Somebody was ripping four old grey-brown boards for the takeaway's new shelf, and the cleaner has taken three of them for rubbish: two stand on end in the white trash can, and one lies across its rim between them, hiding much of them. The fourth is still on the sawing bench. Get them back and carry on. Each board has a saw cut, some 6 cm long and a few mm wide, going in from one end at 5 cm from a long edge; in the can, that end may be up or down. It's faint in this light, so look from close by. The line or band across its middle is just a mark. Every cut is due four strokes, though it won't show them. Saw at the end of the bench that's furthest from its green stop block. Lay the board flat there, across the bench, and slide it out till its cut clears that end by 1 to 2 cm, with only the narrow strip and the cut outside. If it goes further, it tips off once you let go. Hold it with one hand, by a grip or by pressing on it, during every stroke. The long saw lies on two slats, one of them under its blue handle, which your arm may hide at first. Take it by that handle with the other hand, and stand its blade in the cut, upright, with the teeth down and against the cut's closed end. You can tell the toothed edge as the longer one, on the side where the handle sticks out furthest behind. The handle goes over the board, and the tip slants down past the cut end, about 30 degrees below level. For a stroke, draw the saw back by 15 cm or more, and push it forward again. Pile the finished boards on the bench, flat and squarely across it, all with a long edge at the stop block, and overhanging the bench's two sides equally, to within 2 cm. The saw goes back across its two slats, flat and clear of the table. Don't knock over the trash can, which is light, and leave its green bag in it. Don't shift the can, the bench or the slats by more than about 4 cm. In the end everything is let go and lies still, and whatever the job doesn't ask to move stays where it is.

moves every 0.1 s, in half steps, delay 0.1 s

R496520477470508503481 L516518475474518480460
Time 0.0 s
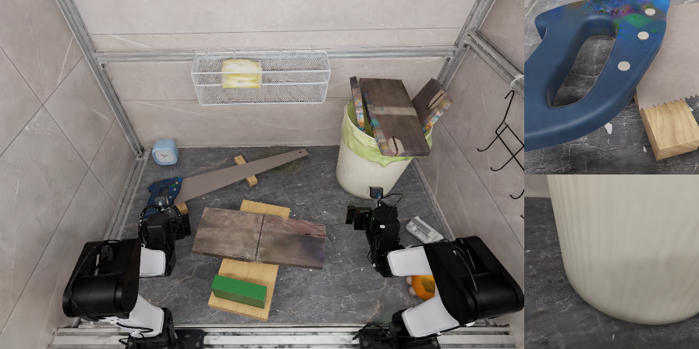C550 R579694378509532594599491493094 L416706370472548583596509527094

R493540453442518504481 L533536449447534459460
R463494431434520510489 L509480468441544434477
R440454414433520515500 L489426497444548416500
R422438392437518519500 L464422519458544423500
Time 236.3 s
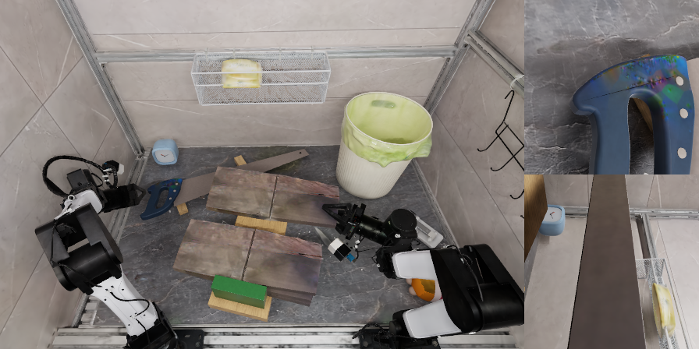C550 R538667355410493543504400492019 L391693386523568569595468499053

R511554506480512496490 L524554473476498479500
R509550508480510496490 L524548473476498479500
R508538509485508498490 L523536474478498482500
R505524506489506499490 L520520477484498485500
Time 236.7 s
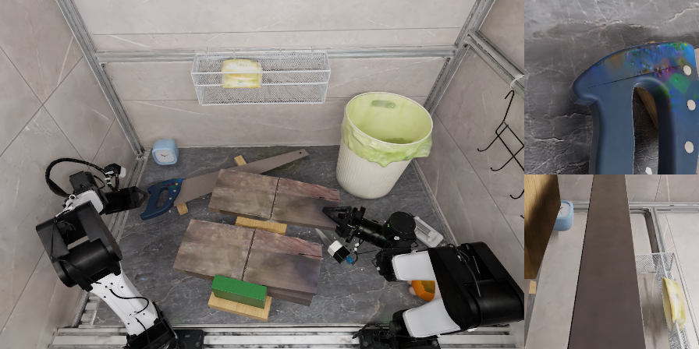C550 R538671355412496546503400496019 L392698385526571565594465501053

R501512501494502500490 L515508484491500490500
R499502496 L510504491495500494500
R497498494 L506502495
R497496494
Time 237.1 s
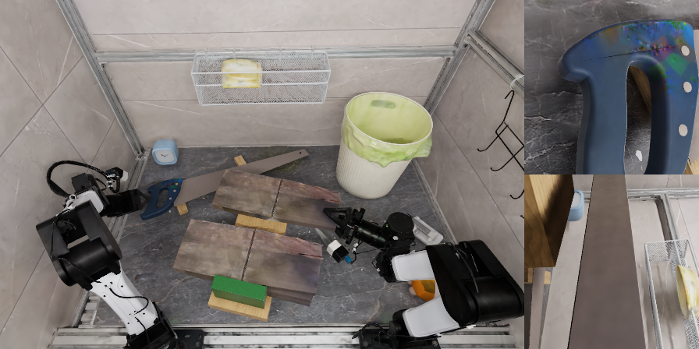C550 R539674356413498550502400501019 L394699382529573562591460504053

R496496493
R496496496
R496496496
R497496497
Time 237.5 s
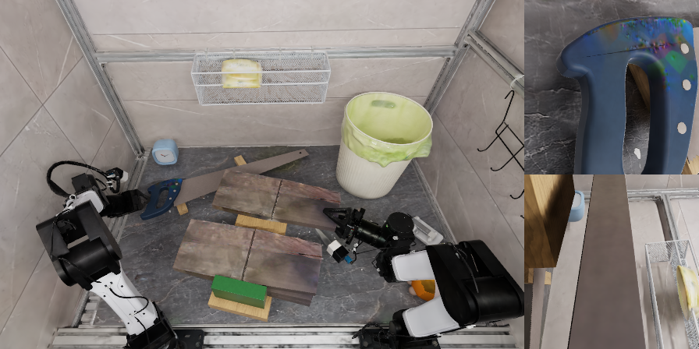C550 R539674356413498549502400501019 L394699382530573561591460504053

R499496499
R499496499
R500496500
R500496500
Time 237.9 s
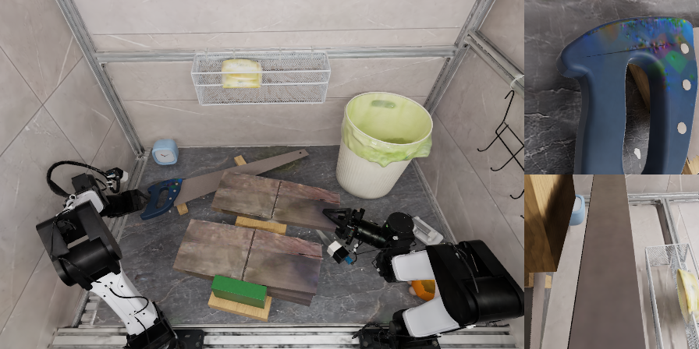C550 R539674356412498548502400501019 L394699382530573561591460504053

R500496500
R501500501504500499490 L499510517503498503500
R501506501507500499490 L498520531505496503500
R501518501507500499490 L502538538
R501530501506500497490 L504556537
R503536500 L504560529494496500500
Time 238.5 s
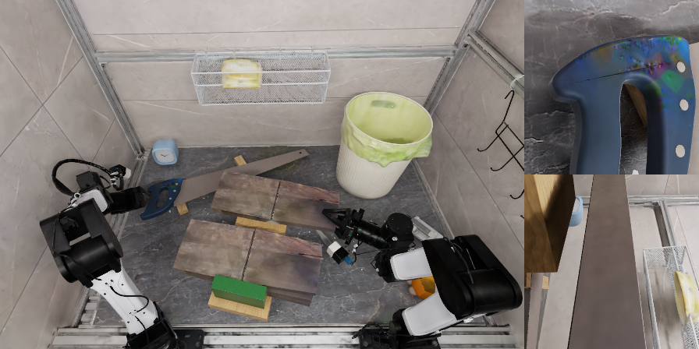C550 R539676356412498548502400499019 L395701387529571564592460502053

R504534499504502496490 L504556523494496500500
R504530499504502496490 L502548523494494503483
R504522499506502497490 L500544524497494503483
R504510499507502499490 L499542525497494505492
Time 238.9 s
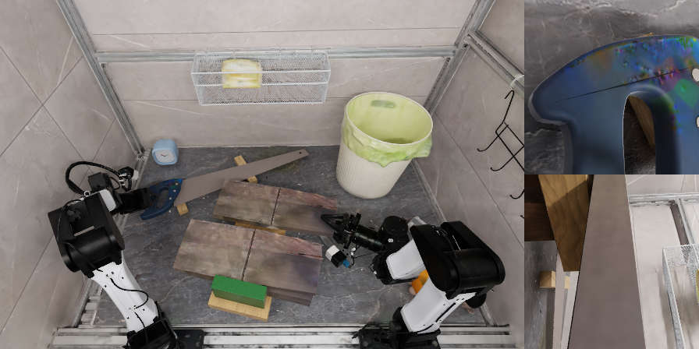C550 R539683356412501548501400503019 L398707391531571563591459502041

R503508497 L500542524496496504500
R503508497 L506546519494498503500
R502508496 L505540517494498503500
R502506496 L496526514
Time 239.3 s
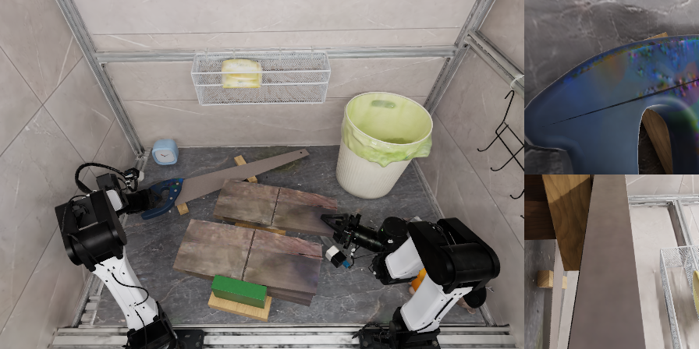C550 R539683356412500547501400501019 L400713394531572562591458503037

R503506497 L491514511
R502506496 L488508508
R502506496 L488508508
R503506497 L490508507
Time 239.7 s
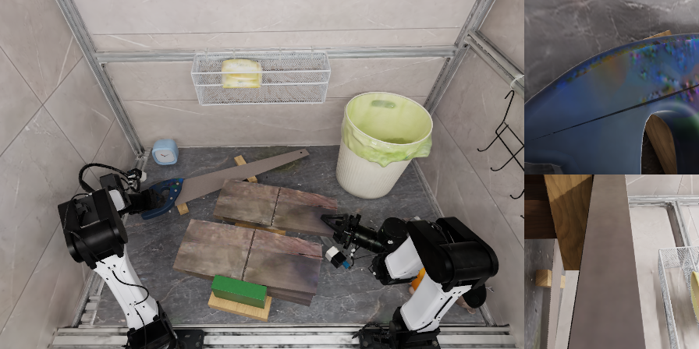C550 R539683356412500548500400500019 L400714394531572562591458503037

R501504499 L488510505
R501504499 L490510504
R501504499 L493508501
R501504499 L494504500
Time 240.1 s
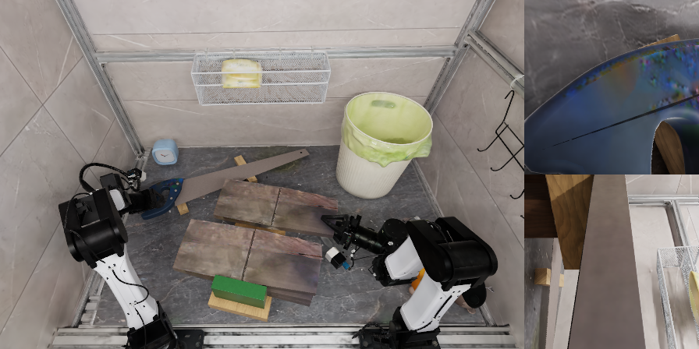C550 R539683356412499548500400499019 L400715395530573562591459504037

R500504500
R500504500
R500504500
R500504500
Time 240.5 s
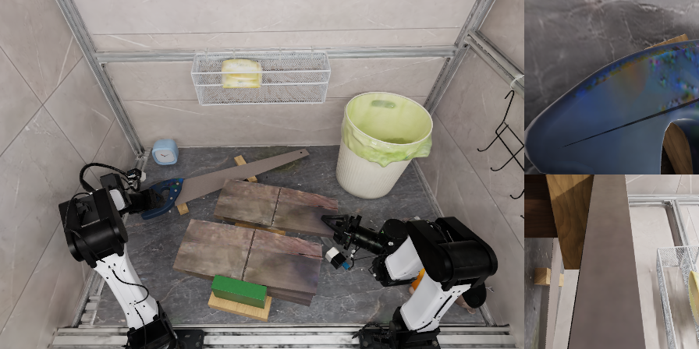C550 R539683356412499548500400499019 L399715395529573562592460505037

R500504500
R500504500
R500504500
R500504500
R500504500
R500504500
R500504500
R500504500
R500504500
R500504500
R500504500
R500504500
R500504500 L500500500500500500464
R500504500 L500500500500500500464
R500504500 L500502500500500500475
R500504500 L500502500500500500474
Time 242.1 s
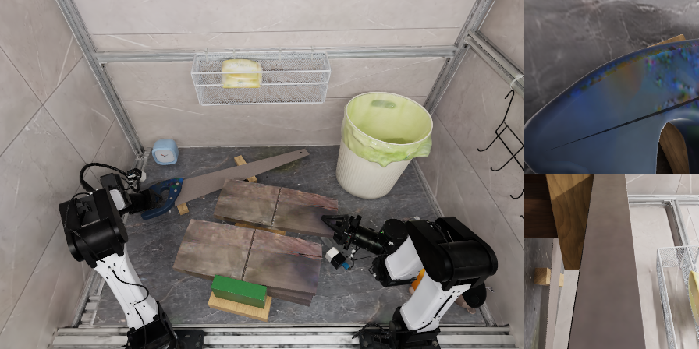C550 R539683356412499548500400499019 L399715395529573562592460504027

R500504500 L500502500500500500474
R500504500
R500504500
R500504500
R500504500
R500504500
R500504500
R500504500
R500504500
R500504500
R500504500
R500504500
R500504500
R500504500
R500504500
R500504500
R500504500
R500504500
R500504500
R500504500
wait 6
L506488497500500492490
L512476495504502483490
L515458489504504478490
L518442484502508472490
L515410484502514472490
L511380488501520475490
L505346509514524485490
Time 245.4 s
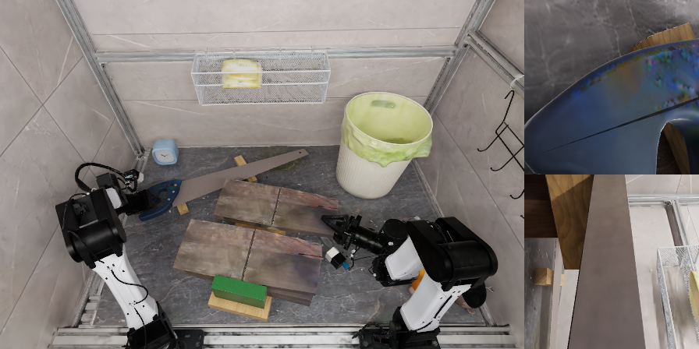C550 R539683356412499548500400499019 L398714393532575557590457506027

L503324527527526492490
L518298538546530507490
L530278540563532522490
L545250529573534528490
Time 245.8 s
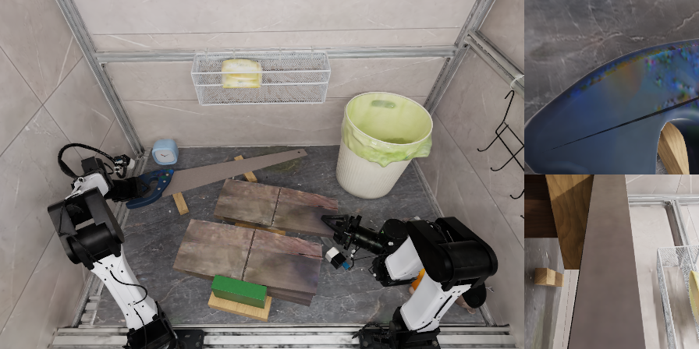C550 R539683356412499548500400499019 L392700396530576558593464498027

L548218527586536533490
L551206518592538533490
L552210510593540529490
L554218497591544523490
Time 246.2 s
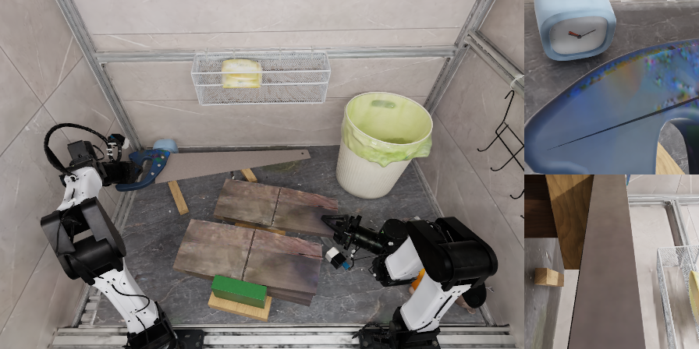C550 R539683356412499548500400499019 L393671399523561576597490479027

L554216489592548522490
L561206481594554521490
L561196469596556524490
L576194459596564524490
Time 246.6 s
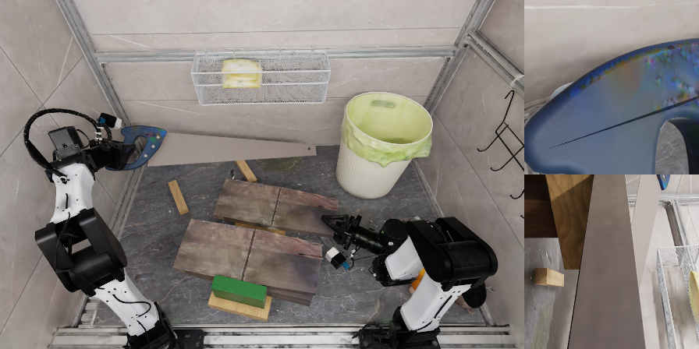C550 R539683356412499548500400499019 L394650402529543586594506465027

L592202447596570527490
L615222437589580528490
L630250429583584530490
L640292431573586531490
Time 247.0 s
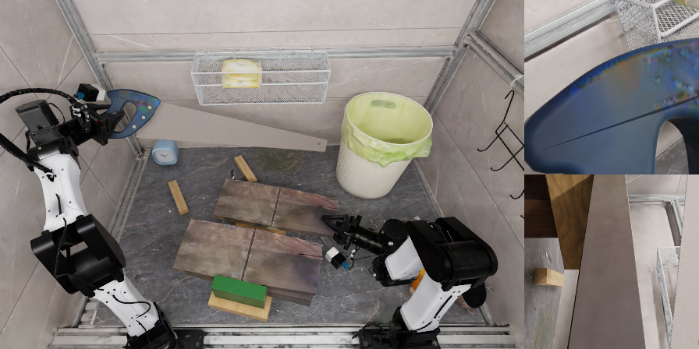C550 R539683356412499548500400499019 L400615402547512587580535452027

L637338437561582532490
L633388454545568527490
L621418461536552522490
L598448469522530513490
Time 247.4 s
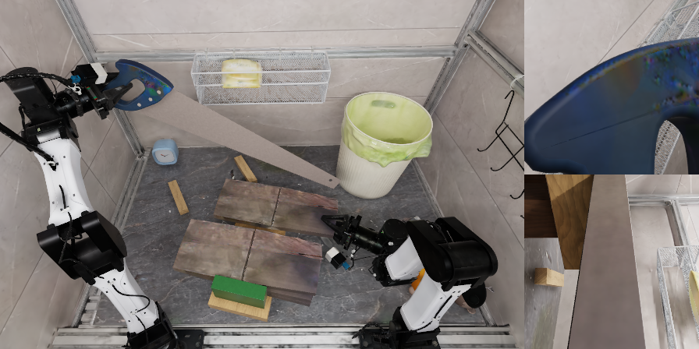C550 R539683356412499548500400499019 L418594399576497565551564443027

L578462476515516505490
L547466477508504500490
L525468477
L513460472
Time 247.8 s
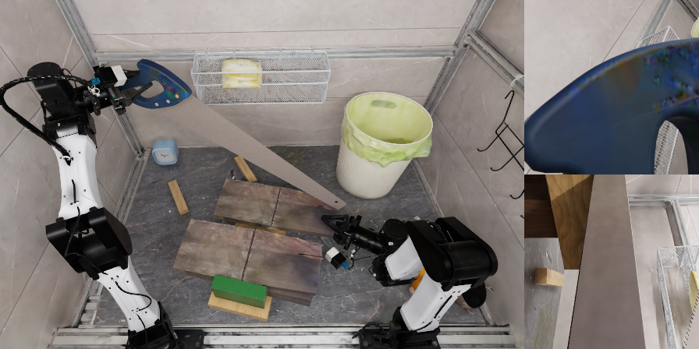C550 R539683356412499548500400499019 L428594399583496555541571443027

L512454471
L512456471
L510458472
L509462474
